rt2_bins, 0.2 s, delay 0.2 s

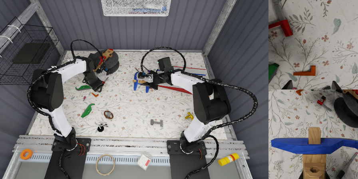R 338 -73 117, 23 74 -63, 94 -2 33, 22. L 329 210 63, 6 -5 -100, -68 -73 -1, 55. Camera -189 -47 818, 56 3 -83, 3 -100 -1

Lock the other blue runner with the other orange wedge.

0 128 128 128 128 128 128 255 128 128 128 128 127 128 103
